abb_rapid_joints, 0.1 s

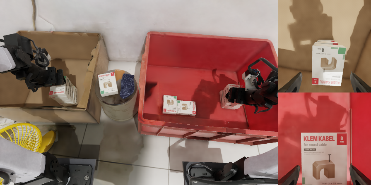R joints -32 115 49 -3 -9 -25, 330 -435 103, 40 -5 -92, -10 -100 1, 84. L joints 19 104 59 -32 3 8, 342 373 178, 25 4 -97, 19 -98 1, 83. Camera 46 6 730, 43 1 -90, 3 -100 0
T_ROB_R: MoveAbsJ [-32.3,114.6,48.7,-3.0,-9.3,-24.9], vmax, fine, tool0;
T_ROB_R: g_MoveTo 83.9;
T_ROB_L: MoveAbsJ [19.4,104.0,59.4,-31.6,2.8,7.9], vmax, fine, tool0;
T_ROB_L: g_MoveTo 83.2;

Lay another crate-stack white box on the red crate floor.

T_ROB_R: MoveAbsJ [-32.4,115.0,48.9,-2.8,-10.3,-25.2], vmax, fine, tool0;
T_ROB_L: g_MoveTo 83.8;
